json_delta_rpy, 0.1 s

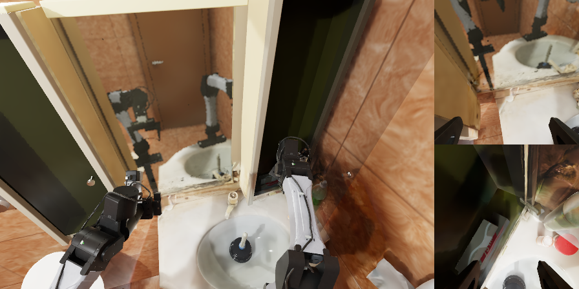R 378 -338 258, 48 -34 -81, -70 -71 -12, 62. L 280 176 317, 84 1 -54, 0 -100 -1, 92. Camera -69 -60 895, 71 -1 -71, -3 -100 -1

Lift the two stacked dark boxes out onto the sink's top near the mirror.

{"right": {"position": {"x": 7.9, "y": 3.9, "z": -5.9}, "rotation": {"roll": 3.1, "pitch": 0.5, "yaw": -2.8}, "grip": 0.68}}
